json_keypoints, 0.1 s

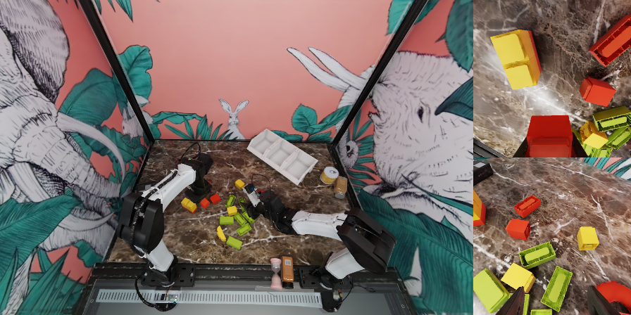R 284 1 106, 61 58 -53, 70 -72 2, 57. L 278 204 116, 0 1 -100, 75 -66 -1, 31. Camera -113 53 894, 63 0 -77, 1 -100 1
{"right": {"points": [210.6, -68.6, 170.0, 257.5, 28.8, 105.4, 311.0, -26.2, 106.9]}, "left": {"points": [277.5, 202.7, 235.9, 296.9, 187.5, 115.8, 258.8, 220.9, 116.1]}}

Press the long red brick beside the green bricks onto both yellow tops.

{"right": {"points": [207.2, -36.3, 167.5, 254.5, 67.3, 114.0, 309.1, 15.0, 114.4]}, "left": {"points": [282.0, 236.0, 245.3, 293.4, 230.5, 125.5, 277.5, 242.6, 125.1]}}
